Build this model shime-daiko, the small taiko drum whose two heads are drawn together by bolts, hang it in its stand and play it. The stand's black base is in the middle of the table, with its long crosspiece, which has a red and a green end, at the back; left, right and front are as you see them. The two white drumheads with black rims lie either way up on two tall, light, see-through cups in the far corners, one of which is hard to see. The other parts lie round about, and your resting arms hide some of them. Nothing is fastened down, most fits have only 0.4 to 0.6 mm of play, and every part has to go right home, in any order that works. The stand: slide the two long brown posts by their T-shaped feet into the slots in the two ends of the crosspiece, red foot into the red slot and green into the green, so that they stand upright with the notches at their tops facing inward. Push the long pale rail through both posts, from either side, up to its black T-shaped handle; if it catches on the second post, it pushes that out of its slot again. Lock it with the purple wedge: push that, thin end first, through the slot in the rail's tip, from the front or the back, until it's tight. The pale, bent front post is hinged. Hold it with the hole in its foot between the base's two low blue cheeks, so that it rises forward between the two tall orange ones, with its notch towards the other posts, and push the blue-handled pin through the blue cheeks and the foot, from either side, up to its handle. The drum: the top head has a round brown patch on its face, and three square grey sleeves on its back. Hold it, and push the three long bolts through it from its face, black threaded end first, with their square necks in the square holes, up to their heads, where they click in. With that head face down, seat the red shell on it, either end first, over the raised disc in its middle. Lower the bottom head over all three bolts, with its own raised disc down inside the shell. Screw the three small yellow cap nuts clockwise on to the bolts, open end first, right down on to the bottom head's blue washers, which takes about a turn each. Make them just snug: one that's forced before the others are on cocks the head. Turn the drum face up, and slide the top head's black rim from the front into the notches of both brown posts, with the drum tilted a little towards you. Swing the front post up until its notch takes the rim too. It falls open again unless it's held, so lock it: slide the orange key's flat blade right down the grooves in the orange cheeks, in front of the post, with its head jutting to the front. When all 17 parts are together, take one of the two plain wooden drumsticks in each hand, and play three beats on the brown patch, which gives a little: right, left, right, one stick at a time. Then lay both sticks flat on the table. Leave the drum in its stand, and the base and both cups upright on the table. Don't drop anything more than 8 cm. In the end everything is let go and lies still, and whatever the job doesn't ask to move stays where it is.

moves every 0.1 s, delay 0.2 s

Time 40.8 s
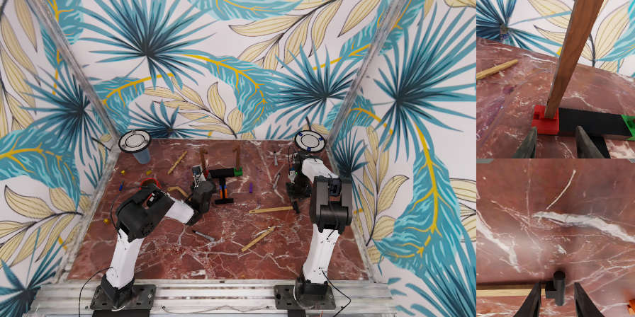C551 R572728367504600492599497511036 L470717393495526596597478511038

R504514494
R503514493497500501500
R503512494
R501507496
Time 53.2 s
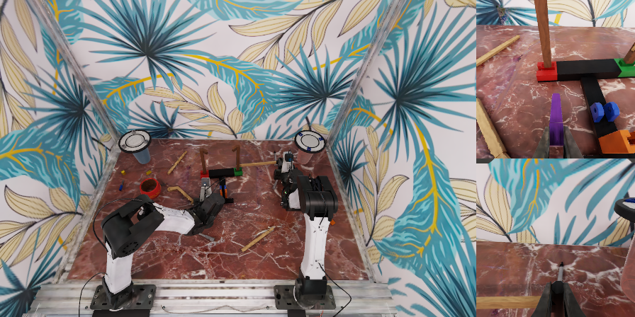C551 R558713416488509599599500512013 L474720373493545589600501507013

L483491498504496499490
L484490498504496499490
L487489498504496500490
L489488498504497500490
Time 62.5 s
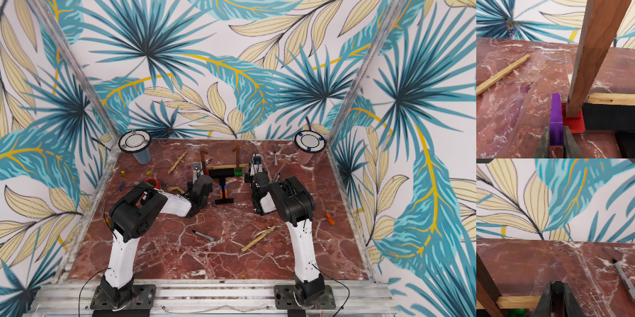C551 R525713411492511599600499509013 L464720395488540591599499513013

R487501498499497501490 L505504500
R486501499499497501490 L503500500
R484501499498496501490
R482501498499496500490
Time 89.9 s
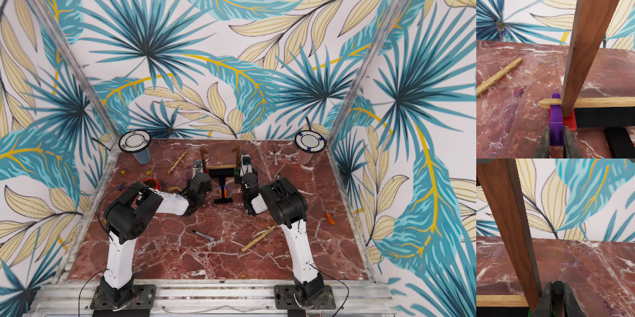C551 R513713410488511599599499512013 L465717396496541591600497506013

L499501507499506498490
L499501508499507497490
L499500506499505498490
L499500507499507497490
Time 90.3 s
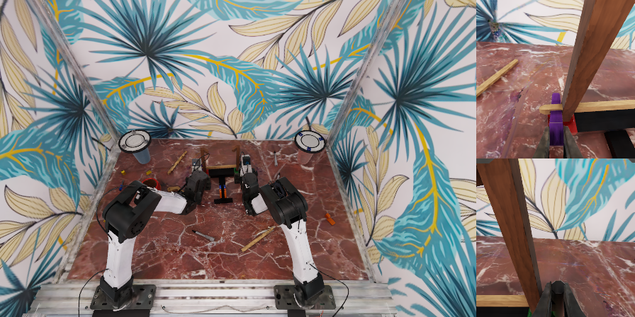C551 R513713410489511599599499511013 L465718397501542591600495501013

L499500508499508496490
L499500508499508495490
L499500506499506496490
L499500504499504496490
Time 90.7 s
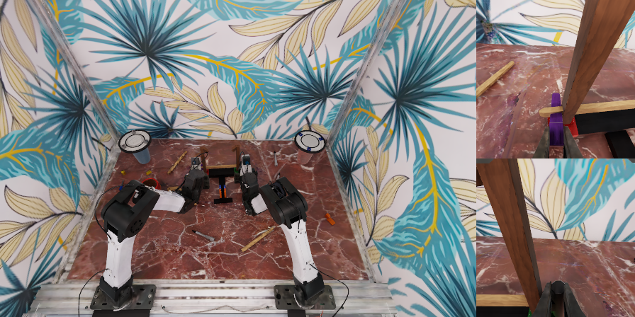C551 R513713410489511599599499511013 L464717399505542591600495497013

L499501503499502496490
L500501503499502496490
L499501503499502496490
L499501503499502497490
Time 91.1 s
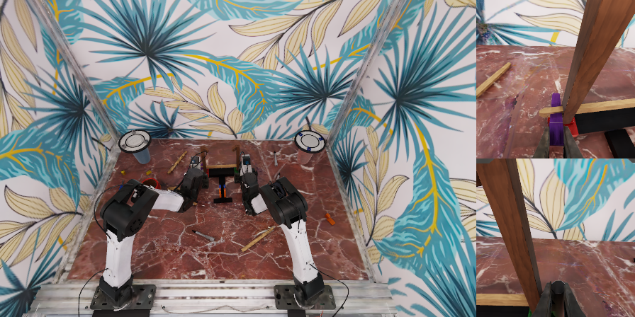C551 R513713410489511599599499511013 L464717400508542590600494494013

L500500502499502497490
L500500502499502497490
L500501501500500498490
L501501501501497500490
L502502500501495501490
L502502499502493503490
L501502500503492504490
L502502500503491505490
L501502500502492504490
L501502500501494502490
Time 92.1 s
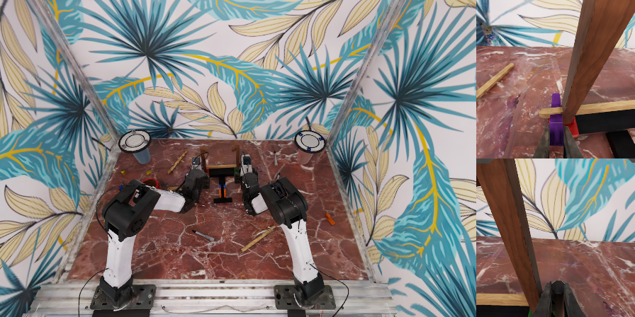C551 R513713410488511599599499512013 L464718399503541591600497497013

L499502502501496501490
L498502504500496501490
L498502506500497501490
L498501507500497501490
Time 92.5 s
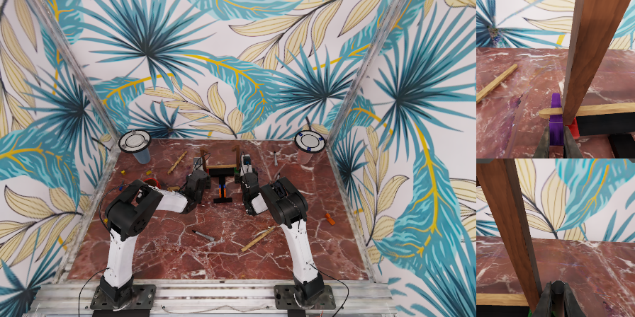C551 R513713410488511599599499512013 L465718399500540592600499501013

L498502506
L499502505
L500502503
L500502503
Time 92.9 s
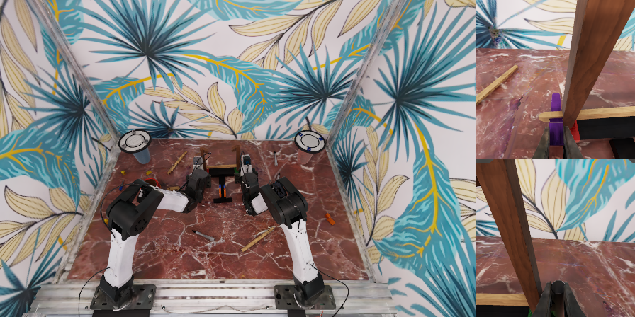C551 R513713410488511599599499512013 L465718400499539592600499502013

L500502503
L499502503
L500502502
hold
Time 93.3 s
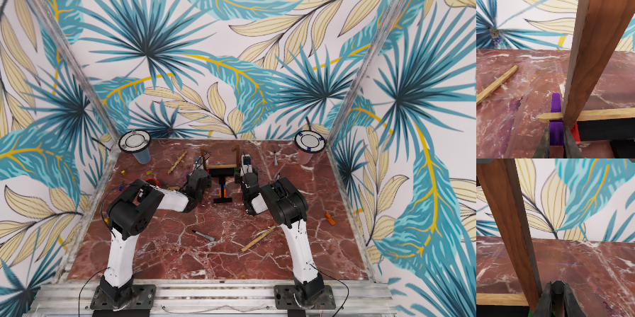C551 R513713410488511599599499512013 L465718401498539592600500502013

hold
L499502500
L499501500
L499502500
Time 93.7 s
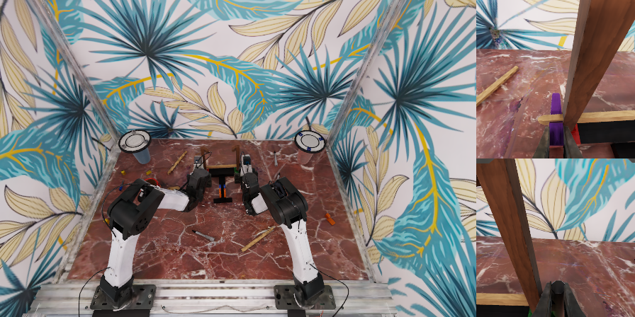C551 R513713410489511599599499512013 L465718401497539592600500503013

hold
L499502500
R500500500500500500514 L501501499500500500514
R499500499500500500508 L502500498500501500509
R502500500500500500507 L502500498500501500507
R506499501 L501501496
R507499502 L501501496
R506499502 L501501496
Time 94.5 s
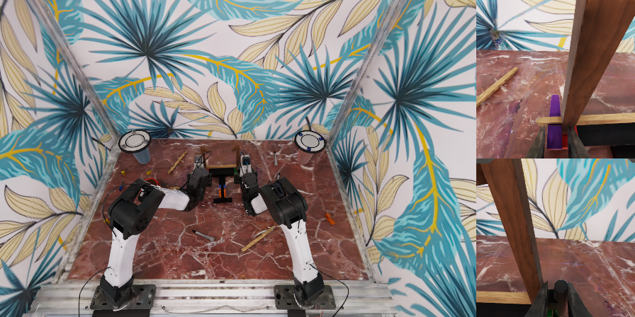C551 R513713410488511599599499512021 L465717402497539592600500503022

R506499502 L500502496
R506499502 L500501496
R506499502 L501498487
R506499502 L502494477
R505499499 L501490469
R505499496 L499480468
R505499494 L484472482503498507540
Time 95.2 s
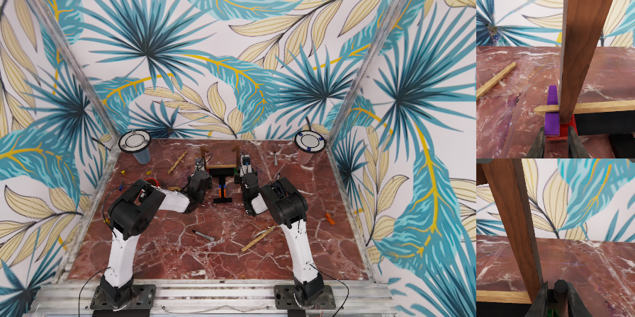C551 R513713410487511599599499513021 L466719398499541591600501501022

R505498493 L468473492502497516540
R507496487501503500500 L457477499501497524529
R508495481501504500500 L450481499500497529509
R509490478502504501500 L448483499499498532505
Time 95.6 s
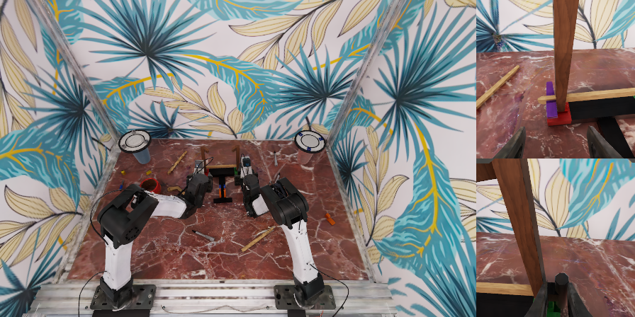C551 R513714407485513598599499515021 L465712393499538592600506499063

R512479481506506503500 L451483497499499533500
R527476498502509503515 L455482497499499531500
R540480513497511503515 L459482497499499529500
R545485521494511503509 L465482498500499524500
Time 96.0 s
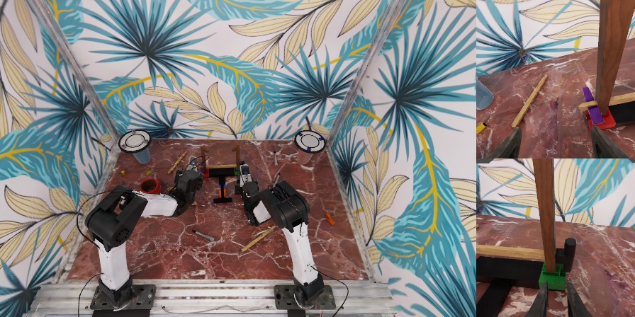C551 R512718398482519596598497519025 L452708394488536593595532500069

R552495524489512501500 L465482499501499523500
R550503524485511500500 L463482499501499523500
R541503522486509500500 L466483498502499521500
R542501522485509500500 L465482498502499521500
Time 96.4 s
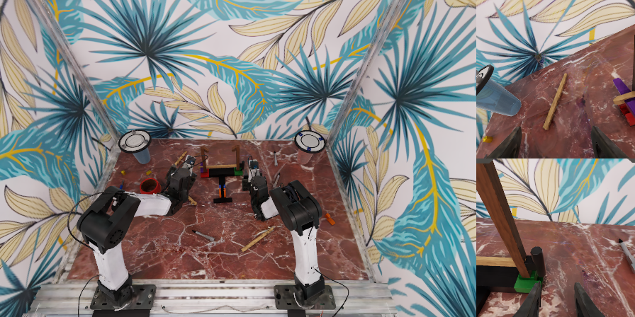C551 R523716401487527595599499514036 L443705395481533592585553498069

R545503522484509499500 L466481499502500522500
R543502520485509499500 L468481499502500520500
R546502520485509499500 L467481499503500520500
R546503519484509498500 L468483499503501521500
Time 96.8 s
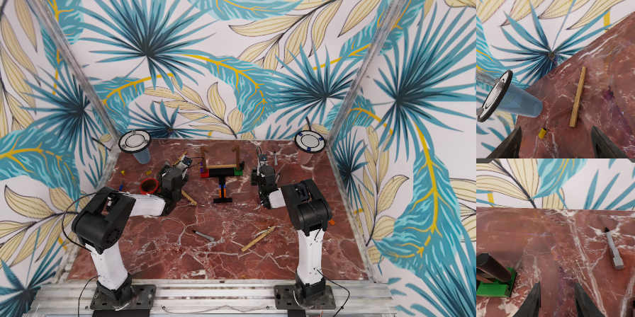C551 R533719407491543590600500510036 L434703395475529592572569497069

R542501518485508498500 L471484499503501518500
R546502519484509497500 L471485499503501519500
R548509517482509496500 L471486500503502520500
R545514514482508496500 L473488499502502519500
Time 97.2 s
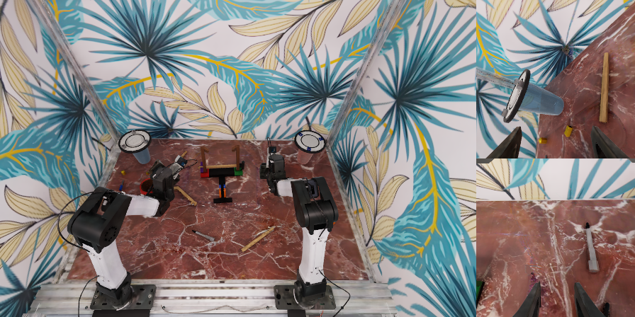C551 R544719412495556583600502505036 L425701396470524592557582498069

R534519507486507496500 L469491500502502521500
R522521498489505495500 L467494500501503524500
R515518496493504495500 L463498500501503527500
R513511500496503496500 L462499501500503529500
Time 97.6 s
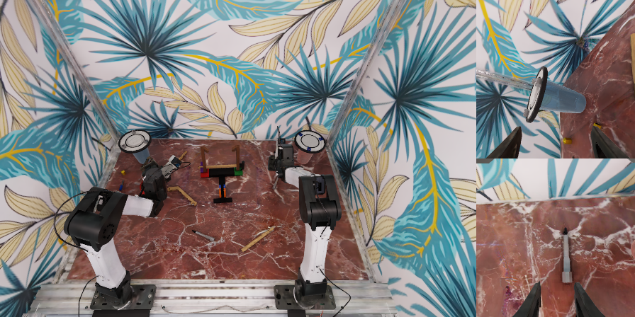C551 R554718417498566575600503500036 L415697397466515593541591500069

R513507503499504496500 L465497501501504529500
R513506505499504496500 L470494501501504526500
R512504505500504496500 L478493500502505522500
R510500505501503497500 L487494504502504515500
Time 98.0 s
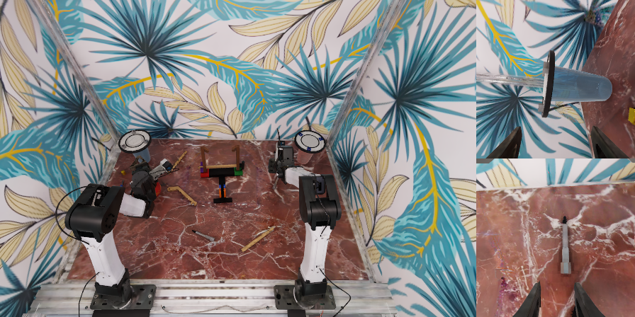C551 R554722415498569572600503500036 L402698398463508593516599498069

R508497504501503497500 L494496508501504509500
R507497503501502498500 L497497510501503505500
R505498502 L498494510502502502500
R502500500 L496495509
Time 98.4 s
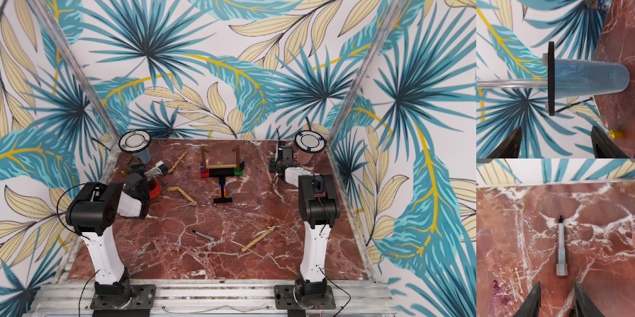C551 R555722416501570572600500499036 L397698399465503593501600498069

L495498508
L494500509
L494501509
L494502509
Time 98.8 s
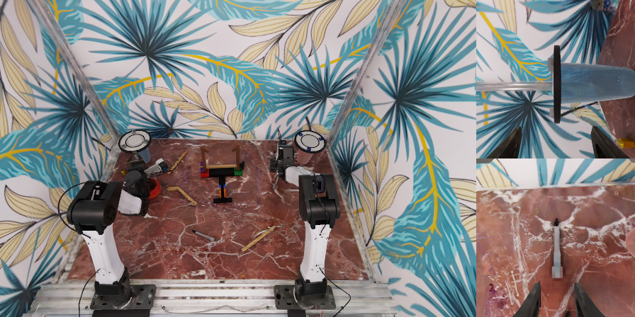C551 R556722417503569572600499498036 L397696402465500594500600500069

L495503506
L496504504
L497505502
L497505502
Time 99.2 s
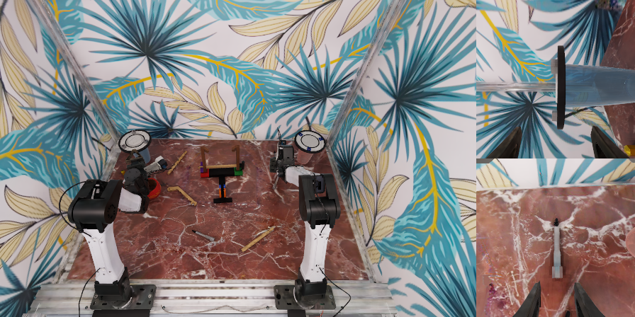C551 R556722417503569572600499498036 L396695404465499594500600501069

L497504502
L497504502
L497504501
L499503500
